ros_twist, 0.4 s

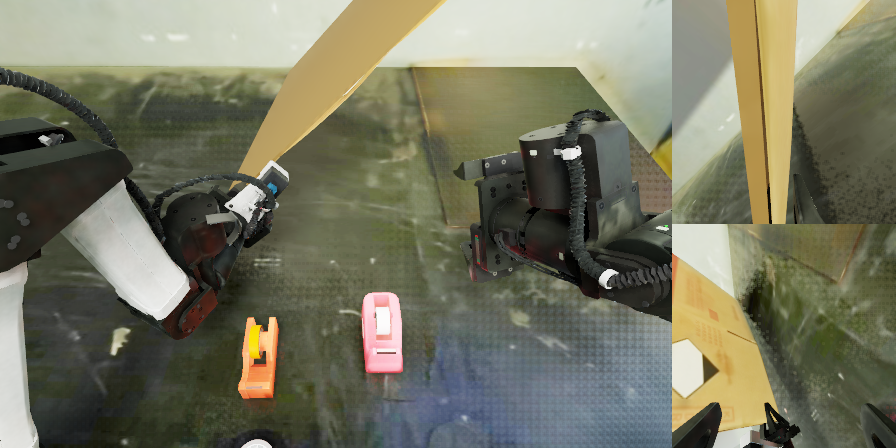R 320 -160 158, 79 25 -56, -53 -17 -83, 94. L 435 150 99, 99 -13 -4, -12 -71 -69, 10. Camera -42 -2 515, 68 2 -73, 2 -100 -1

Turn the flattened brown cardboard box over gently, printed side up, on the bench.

right_twist: {linear: {x: 0.000, y: 0.000, z: 0.000}, angular: {x: 0.00, y: 0.00, z: 0.00}}
right_gripper: {position: 0.094}
left_twist: {linear: {x: -0.017, y: 0.026, z: 0.006}, angular: {x: -1.00, y: 0.07, z: 0.13}}
left_gripper: {position: 0.000}
